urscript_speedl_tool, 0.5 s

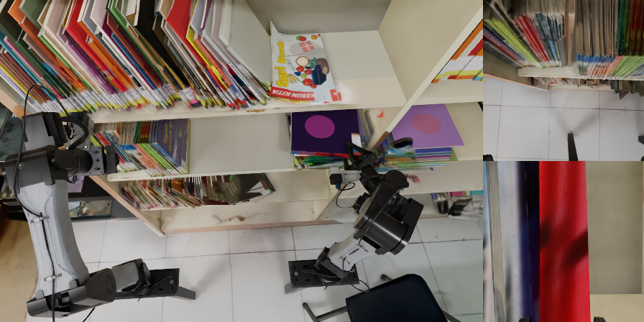R 329 801 459, -43 0 90, 2 -100 2, 41. L -380 647 343, -4 86 51, 100 0 8, 92. Camera 962, -1 89 46, 100 2 0

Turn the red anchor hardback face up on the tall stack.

speedl(in_tool([0.000, 0.000, 0.000, 0.00, 0.01, 0.00]), a=5) # right
rq_move(172) # right
speedl(in_tool([0.000, 0.000, 0.000, 0.00, 0.00, 0.00]), a=5) # left
rq_move(0) # left
